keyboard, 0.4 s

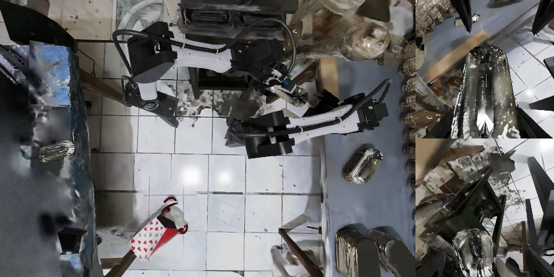R 371 703 151, -6 93 37, -54 29 -79, 91. L 280 715 237, 78 59 -21, -47 32 -82, 67. Camera 860, 3 100 6, 100 -3 0

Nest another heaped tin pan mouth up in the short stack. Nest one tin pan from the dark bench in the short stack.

L> d12 f17 s12 e1 j2 x41
